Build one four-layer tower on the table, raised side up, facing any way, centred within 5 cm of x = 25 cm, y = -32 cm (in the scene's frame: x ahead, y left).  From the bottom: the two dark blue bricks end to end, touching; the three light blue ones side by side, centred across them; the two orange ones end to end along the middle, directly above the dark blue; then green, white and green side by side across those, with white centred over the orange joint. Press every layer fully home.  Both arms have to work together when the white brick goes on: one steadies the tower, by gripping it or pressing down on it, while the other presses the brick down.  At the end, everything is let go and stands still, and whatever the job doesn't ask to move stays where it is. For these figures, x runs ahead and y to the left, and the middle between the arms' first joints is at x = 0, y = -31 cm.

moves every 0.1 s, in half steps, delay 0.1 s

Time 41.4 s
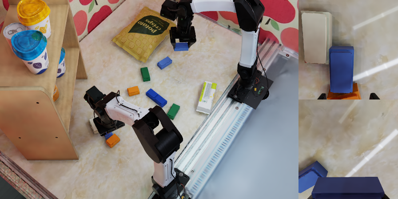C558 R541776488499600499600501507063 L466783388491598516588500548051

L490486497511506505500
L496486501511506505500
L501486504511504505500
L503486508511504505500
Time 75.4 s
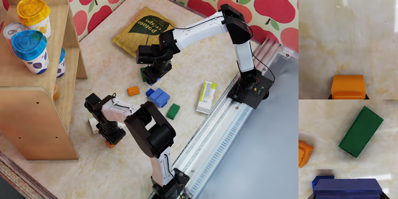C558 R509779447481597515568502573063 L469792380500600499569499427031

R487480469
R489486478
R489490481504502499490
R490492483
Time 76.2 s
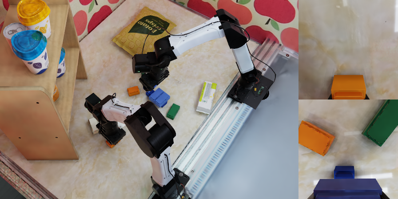C558 R507779439482597515567501574063 L469792380500600499569499427031

R492500496
R492496496
R492494499
R492492499
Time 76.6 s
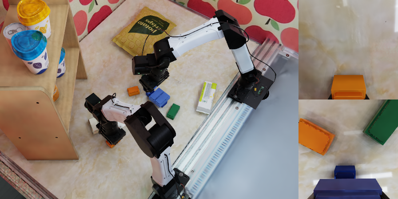C558 R507780438483597515568501574063 L469792380500600499569499427031

R492492499
R492492499
R492492499
R493494500
R496494501
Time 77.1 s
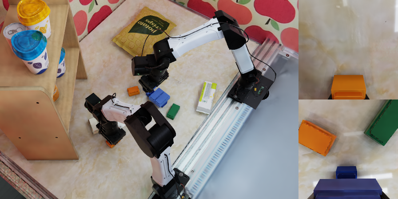C558 R506780438482597516568500573063 L469792380500600499569499427031

hold
hold
hold
R503502500
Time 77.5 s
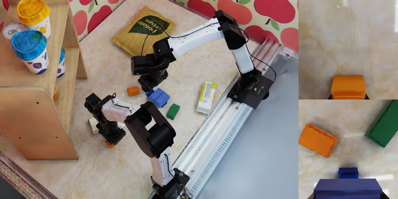C558 R505779438481597517568501573063 L469792380500600499569499427031

hold
R505508496500498497490
R506514495499496498490
R505522494
R505528496
R506532498
R503528498
R503526498
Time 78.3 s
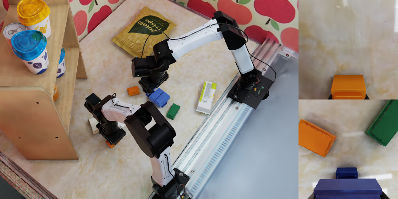C558 R506782438482597517568500573063 L469792380500600499569499427031

R503524498
R505524496
R506522495
R508520494
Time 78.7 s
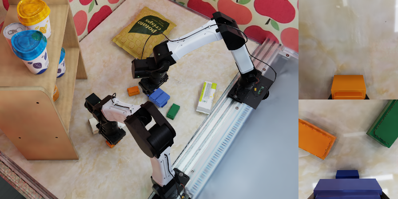C558 R506783438482597517568500573063 L469792380500600499569499427031

R510518493
R510516493
R509512496
R508512497
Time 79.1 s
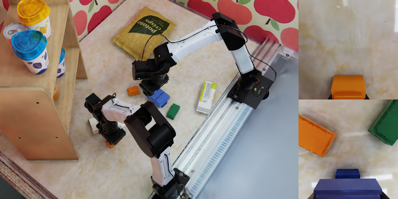C558 R507785437482597517567500574063 L469792380500600499569499427031

R507510500
R506508498
R506508498
R504506499
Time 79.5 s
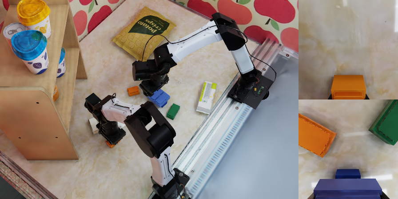C558 R507785437482597517567500574063 L469792380500600499569499427031

hold
hold
hold
hold
hold
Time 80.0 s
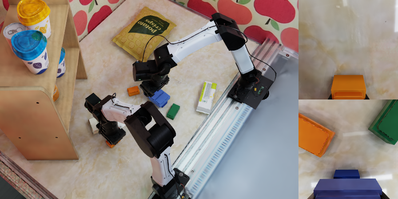C558 R507786437482597517567500574063 L469792380500600499569499427031

hold
R500502497
R498504497
R498504497
R499504496
R500504497
R500504497
R500504497
R500504497
R500504497
R500504497
R500504497
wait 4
R499504498
R498504497
R498504497
R498504497
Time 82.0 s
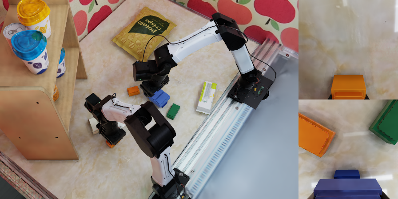C558 R507786437481597517567500574063 L469792380500600499569499427031

R496502498
R496502498
R497502500
hold
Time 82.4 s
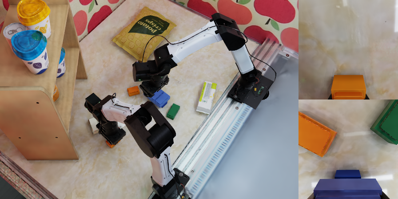C558 R507786436482597517567500574063 L469792380500600499569499427031

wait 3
R506512501502500496490
R513522501501500492490
R524536502501500487490
R531544502500500483490
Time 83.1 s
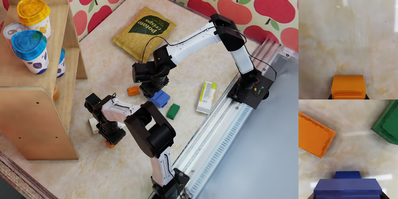C558 R507787436482597517567499574063 L469792380500600499569499427031

R500500500500500500490
R500500500
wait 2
R503500500499500498531
R503498500499500498531
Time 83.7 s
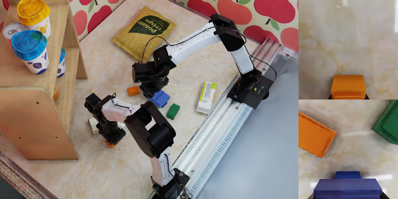C558 R507787436483597517567499574067 L469792380500600499569499427031

R501492502502500499521
R498476507
R497460510
R495450511
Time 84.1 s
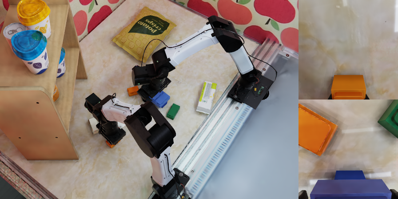C558 R508790435485598516566498575092 L469792380500600499569499427031

R494428512502500506500 L501492502500498500490
R496410515502500506500 L502482503
R506404532501496504500 L512470516500490500490
R517400550500494503500 L519458529500480500490
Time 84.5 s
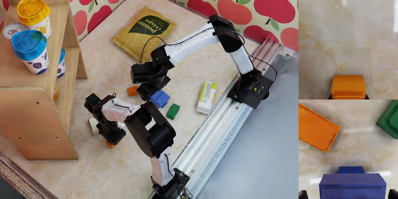C558 R507786434486598515566498575092 L470791379501600498569498428031

R531410572498484501500 L522456543503472500490
R533418592496478501500 L524462547504464502490
R532432591497476502500 L523472538503464500490
R541454589496470498500 L526478538503460500490
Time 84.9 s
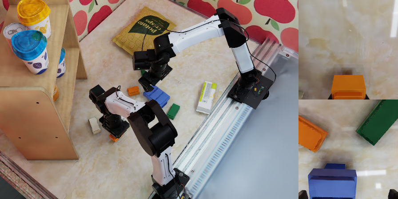C558 R509778443487598512563499578092 L473787385501600498576498435031

R544468584495462494500 L525480541503458500490
R544472580495460494500 L522482541503458500490
R542468584496460495500 L524486542503458500490
R543466585495458496500 L522486543503456500490
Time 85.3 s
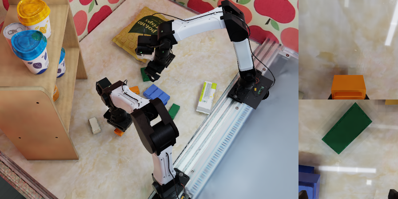C558 R515779455492599507552499586092 L478785390501600498586498449031

R541466579495458496500 L522486543503458500490
R546468583496458495500 L523484548503456500490
R549470583498456494500 L526484548503452500490
R545472571498460494500 L522484543503456500490
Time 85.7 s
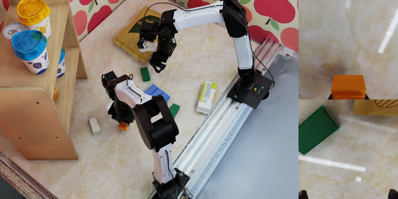C558 R519779468496600502537500593092 L481784396501600497594498466031

R544474567498462494500 L527484547503452500490
R542476564498462494500 L530482550503448500490
R533476552499468496500 L534482560503442500490
R525478544499474496500 L536482563503440500490
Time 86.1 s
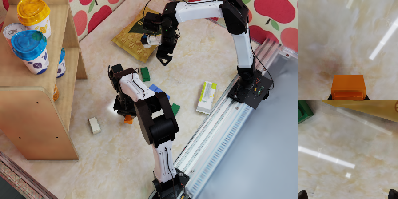C558 R525779478500600500523500597092 L486782403501600497599499486031

R515478527502482499500 L537482560503438500490
R510476517501488502500 L537482557503436500490
R511476515501494502500 L537480557503436500490
R511474515 L535480558503436500490
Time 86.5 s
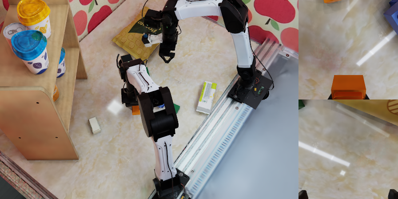C558 R526779481502600499515501599092 L492780412501600497599500513031

R511474515 L535482558501436502490
R509474513 L537482557501436502490
R507476512 L537482554501436502490
R503478508 L537482554500436500490
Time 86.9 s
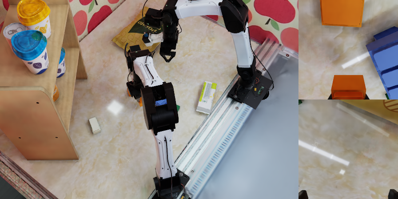C558 R527778482503600498514501599092 L498778421501600498592500540031

R501482502 L524488537500452500490
R500484500 L521490532500456500490
R498488501 L519492526498460501490
R498494501 L518490531500466503490
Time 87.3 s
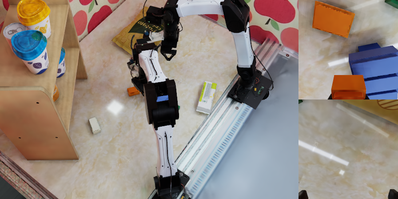C558 R528776482501600499514501599092 L503777427502600498580500560031

L518494531501474502490
L516498525501478502490
L513500521501482502490
L511500522501484502490
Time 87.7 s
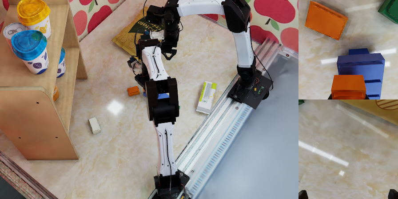C558 R527776482501600499514501599092 L506776431502600498572500569031

L509500518501488502490
L507504517502492503490
L507508512502494503490
L504510512
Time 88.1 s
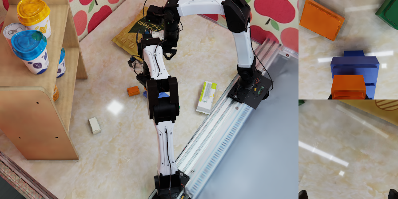C558 R527776483501600499514501599092 L507777433502600497569500573031

L501510512
L500510510
L499508508
L500508507
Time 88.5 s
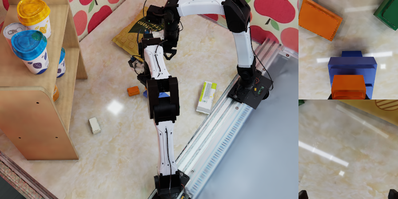C558 R527776483501600499514501599092 L508777433502600498568500573031

L500508507
L500508507
L499506506
L498504504
L497502502
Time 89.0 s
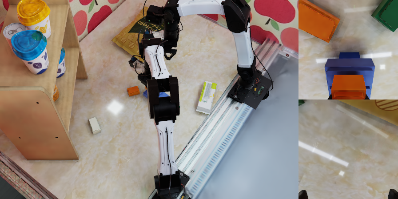C558 R527776483501600499514501599092 L508778434502600498568500574031

hold
hold
L502504499
L504510499
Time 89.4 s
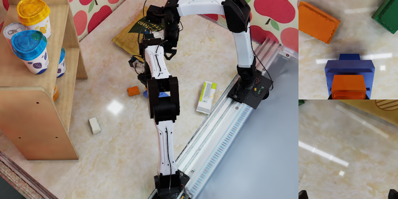C558 R527776483501600499514501599092 L508778435501600499567500574031

L504512499
L503510500
L500506503
L498506501
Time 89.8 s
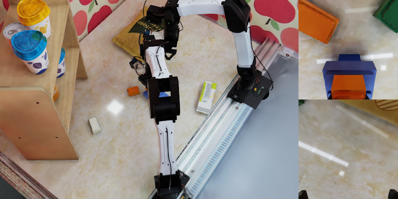C558 R527776483501600499514501599092 L508780434501600498568501574031

hold
hold
hold
hold
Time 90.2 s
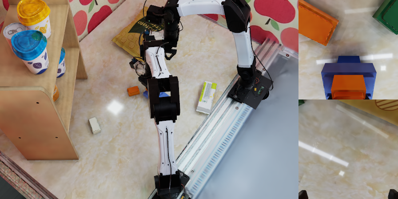C558 R527776483501600499514501599092 L508781434501600498568501574031

L502512496496498498490
L504522492493498498490
L504536485489498498490
L506552478485500496490
L506568471479500495490
L507584462472500496490
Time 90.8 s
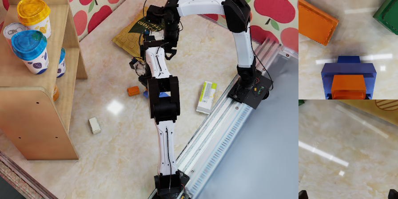C558 R527776483501600499514501599092 L508781434501600499567500574031

L508578464475500496490
L500500500500500500490
L500500500
hold
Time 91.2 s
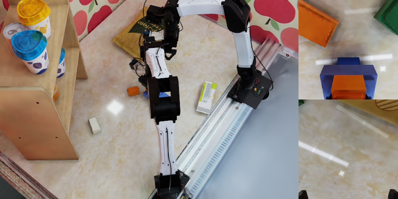C558 R527776483501600499514501599092 L508782434501600499567500574031

hold
L502502499499500498533
L502500499499500498533
L500496500499500498523
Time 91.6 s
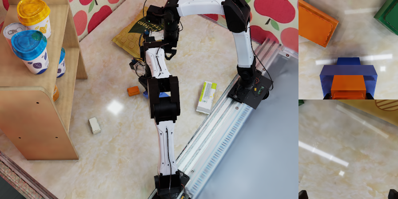C558 R527776483501600499514501599092 L508782434501600499567500574051

L500492500
L500482500
L500470500
L498448501
